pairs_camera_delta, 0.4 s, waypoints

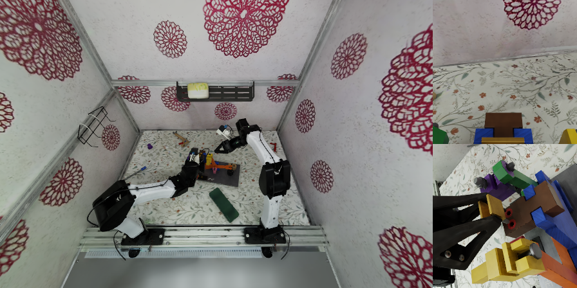R 8 35 812, -85 38 37, 35 -13 93, 33. L -95 67 837, 17 -60 78, 98 14 -11, 24. Camera 887, 0 -64 -77

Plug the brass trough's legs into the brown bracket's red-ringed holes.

R: position x=+0 y=+0 z=+1 rotation rx=+0.0 ry=+0.1 rz=-0.3 grip=+1 | L: position x=+0 y=+2 z=+2 grip=-24
